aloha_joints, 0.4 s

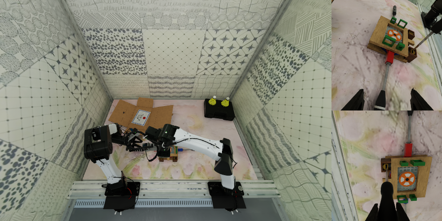R joints 67 114 112 -81 2 -21, 163 67 161, 5 9 -99, 100 -2 5, 23. L joints 15 107 57 -72 59 104, 244 221 79, -5 -90 -43, -92 -12 37, 57. Camera -94 53 859, 63 0 -77, 0 -100 0
[0.255, 1.868, 0.989, -1.257, 1.038, 1.807, 0.62, 1.178, 1.996, 1.956, -1.408, 0.033, -0.375, 0.25]

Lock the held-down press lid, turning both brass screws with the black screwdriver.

[0.255, 1.868, 0.989, -1.257, 1.038, 1.807, 0.61, 1.179, 2.002, 1.975, -1.418, 0.034, -0.370, 0.11]
